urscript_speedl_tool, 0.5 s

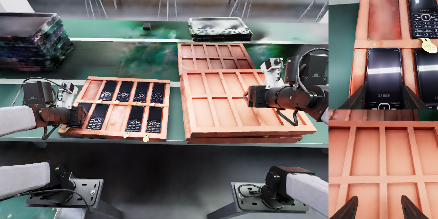R 323 403 384, -1 70 71, 100 0 2, 66. L -342 508 382, 3 76 64, 100 2 -7, 55. Camera 544, 0 78 62, 100 0 0

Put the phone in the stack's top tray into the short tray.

speedl(in_tool([0.000, 0.000, 0.000, 0.00, 0.00, 0.00]), a=5) # right
rq_move(69) # right
speedl(in_tool([0.000, 0.000, 0.000, 0.00, 0.00, 0.00]), a=5) # left
rq_move(74) # left
